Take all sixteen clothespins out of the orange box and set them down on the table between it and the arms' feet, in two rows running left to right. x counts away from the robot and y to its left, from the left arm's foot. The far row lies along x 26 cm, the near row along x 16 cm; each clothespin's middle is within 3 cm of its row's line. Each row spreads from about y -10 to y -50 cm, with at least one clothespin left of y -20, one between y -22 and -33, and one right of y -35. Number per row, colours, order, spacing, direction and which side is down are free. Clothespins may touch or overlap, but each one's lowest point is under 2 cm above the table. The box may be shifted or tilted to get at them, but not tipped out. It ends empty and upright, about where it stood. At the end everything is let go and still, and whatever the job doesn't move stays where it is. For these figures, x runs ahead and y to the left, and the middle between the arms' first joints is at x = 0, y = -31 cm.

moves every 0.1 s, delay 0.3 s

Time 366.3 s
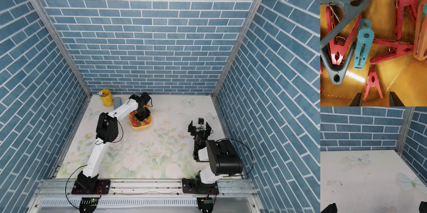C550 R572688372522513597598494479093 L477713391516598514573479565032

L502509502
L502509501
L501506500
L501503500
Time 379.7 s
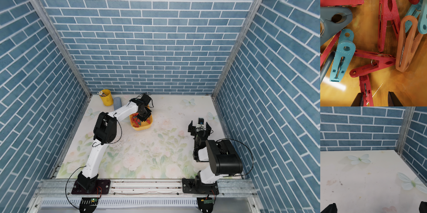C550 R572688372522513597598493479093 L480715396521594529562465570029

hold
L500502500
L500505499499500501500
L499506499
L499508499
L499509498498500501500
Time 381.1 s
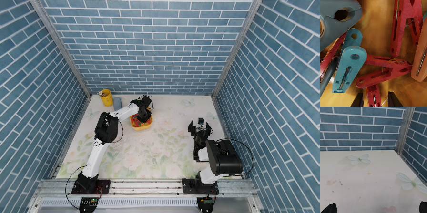C550 R572688372522513597598493479093 L480720395520595525562468571029

L500500500500500500500
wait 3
L500501500500500500470
L500500500500500500470
L500501500500500500488
L500501499500500500489
L500501500500500500489
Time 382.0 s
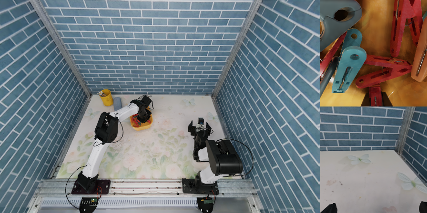C550 R572688372522513597598493479093 L480720395520595526562468571012

hold
hold
hold
hold
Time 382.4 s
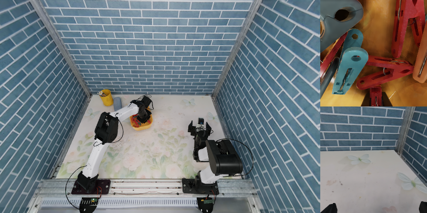C550 R572688372522513597598493479093 L480720395520595525562468571011

L501489502502500499490
L502479504504500498490
L503462506507500496490
L504445508510500494490
L505422507511504494490
L505404506511507494490
L514399494510512496490
L521403478507516498490
L531425456504520500490
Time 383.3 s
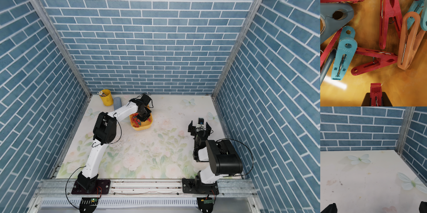C550 R572688372522513597598493479093 L482709397524592530563462568011

L541443441502523501490
L547469431498524503490
L549480433498524503490
L547490438499522502490
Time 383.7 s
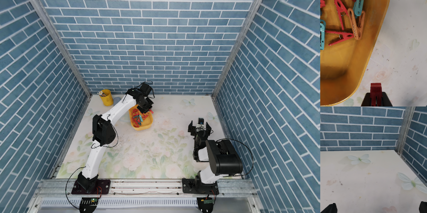C550 R572688372522513597598493479093 L490686391531589533572455553011

L545499443500521501490
L542513447498520502490
L542521450497519502490
L540531458497516503490
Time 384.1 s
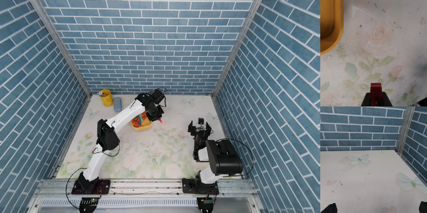C550 R572688372522513597598493479093 L507687370534592520585461535011

L538548462494513506490
L530556471496508505490
L523553478498504502490
L514539487
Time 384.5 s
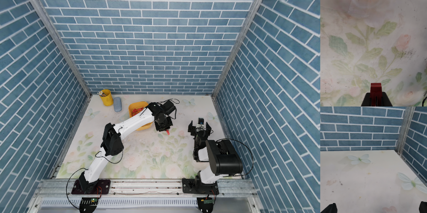C550 R572688372522513597598493479093 L519697354532594510592466520011

L514528496503499496490
L513516503504498495490
L511512504503498496490
L509505504503498496490
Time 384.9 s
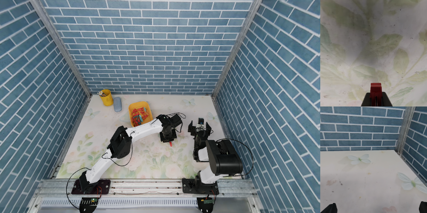C550 R572688372522513597598493479093 L523715346527596503595473516011

L506505503502498498490
L503505500501499499515
L502502500501499500515
L501502500501499500512
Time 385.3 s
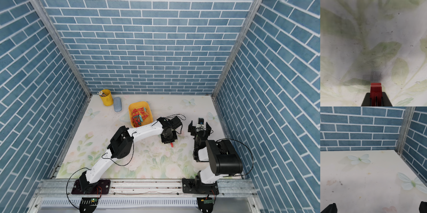C550 R572688372522513597598493479093 L525719348530595506594469516011

L501502499
L501502499
hold
hold
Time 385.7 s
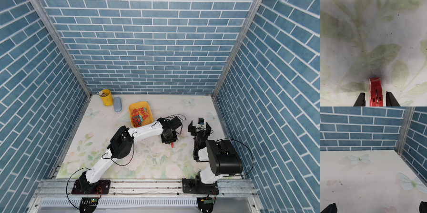C550 R572688372522513597598493479093 L525719348531595506593468516025

L499494499
L498487499
L487473505500495503500
L476459512501492505500
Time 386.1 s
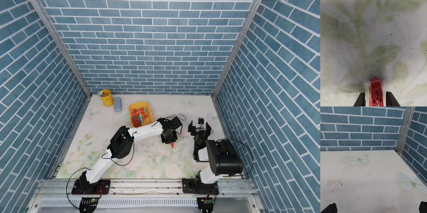C550 R572688372522513597598493479093 L525719348531595506593468517025

L459450523502489507500
L444447531503486509500
L431448537504484510500
L428449538505483510500
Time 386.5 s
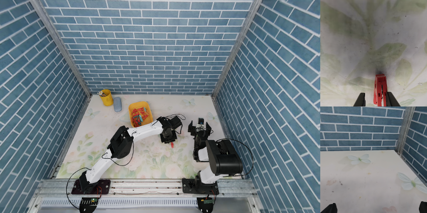C550 R572688372522513597598493479093 L522716349526596507594473521025

L428456536506483511500
L427464532505483512500
L425473530505483513500
L424477530506483514500
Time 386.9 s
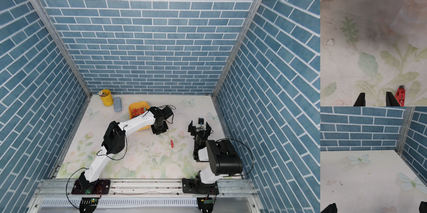C550 R572688372522513597598493479093 L504707361516598512592481535025

L425480530507484513500
L429481531508485512500
L443485525508487510500
L458488520509488509500
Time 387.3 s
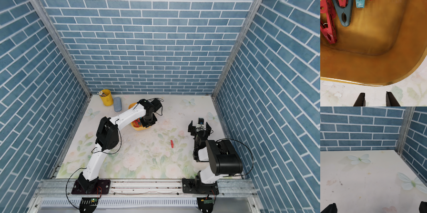C550 R572688372522513597598493479093 L480704375499598518585491553025

L479491512508492506500
L493492507507496504500
L498490505506498502500
L499490502504499501500
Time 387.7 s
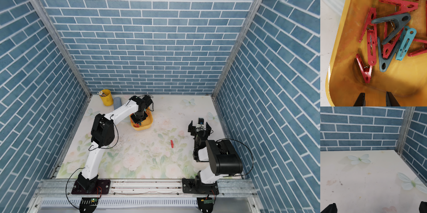C550 R572688372522513597598493479093 L464706382486597520577498563025

L498491501503499501500
L498490500
L497490500
L497490499
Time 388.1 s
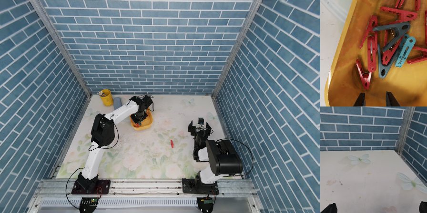C550 R572688372522513597598493479093 L465706383486596523577496564025

L498491499
L498491499
L499491499
L499492499
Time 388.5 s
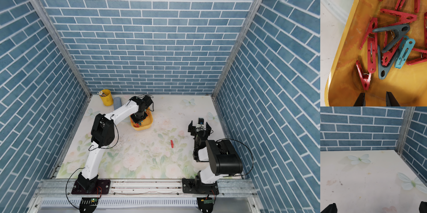C550 R572688372522513597598493479093 L464706383484596524576496565025

L499494499
L499497499
hold
hold
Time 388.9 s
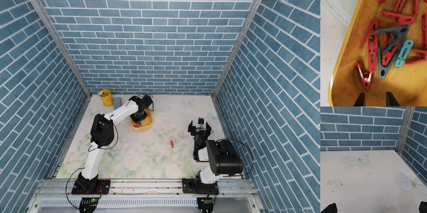C550 R572688372522513597598493479093 L464704383485595526576495565025

hold
hold
L496508505500499502500
L491515510501498505500
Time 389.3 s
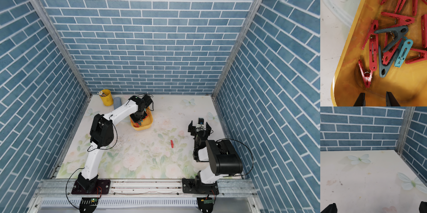C550 R572688372522513597598493479093 L464704383484595525576495565025

L489522513502498507500
L489530515502498508500
L490533514501498507500
L491534511499498506500
L493529508499498504500
L495524507499498503500
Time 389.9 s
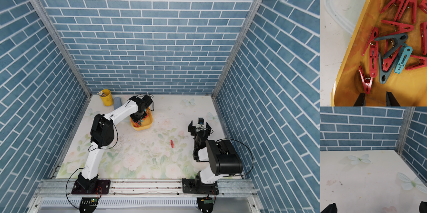C550 R572688372522513597598493479093 L462706385479594529576497565025

L496521506
L496520505
L496519505
L496518505
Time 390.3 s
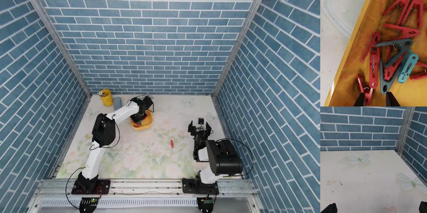C550 R572688372522513597598493479093 L461708386477593529576499565025

L496518505
L497516504
L499509503
L501501502
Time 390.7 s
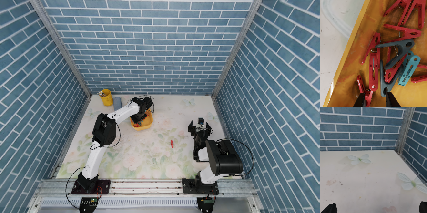C550 R572688372522513597598493479093 L461711387476593527575500566025

L501498501
L501497501
L501497500
L501498500
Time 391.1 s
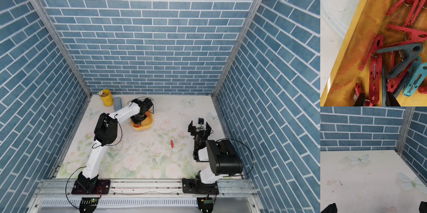C550 R572688372522513597598493479093 L460714387475593526575501566025

L501498500
L501498500
L501498500
L501498500
L501498500
L501498500
L500498500
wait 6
L500503499
L500507498498501501500
L499511497
L499515497497500501500
L498515497497500501500
L499514496497500501500
L499514496497501501500
L499514496497501501500
L499514496497500501500
L499514496497500501500
L499513496497501501500
L499511497497500501500
L500507498
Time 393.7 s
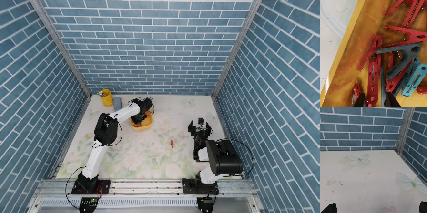C550 R572688372522513597598493479093 L460714388475593527575501567025

L501502500
hold
hold
hold
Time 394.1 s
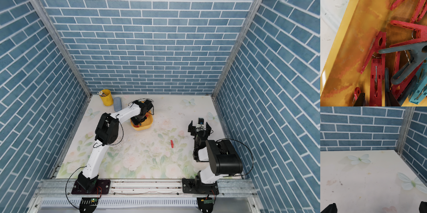C550 R572688372522513597598493479093 L460718387473593524575504566025

L501499500500500500475
L501499499500500500475
L500499499500500500489
L500499499500500500489
L500499499500500500489
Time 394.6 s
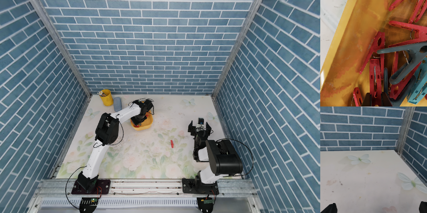C550 R572688372522513597598493479093 L460718387474593525575503566011

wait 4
L500493496501500499490
L502486493503501498490
L502470495507501496490
L503453498510501495490
L512434498510504494490
L519422494507508495490
L537432476503513496490
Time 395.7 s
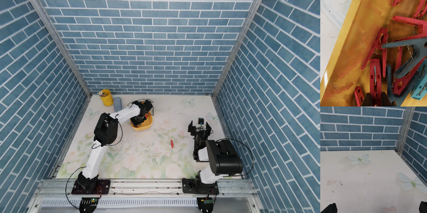C550 R572688372522513597598493479093 L459715385475593526575502566011

L551447459499517497490
L558473443496520499490
L561488440495521499490
L559501444496521498490
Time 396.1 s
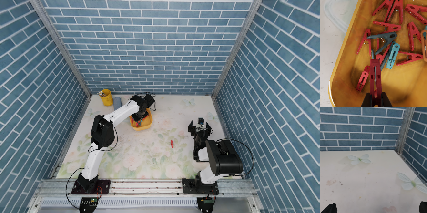C550 R572688372522513597598493479093 L470696381482593533581495558011

L557507449496521497490
L555518452497521497490
L558527455498522497490
L552535462498521497490
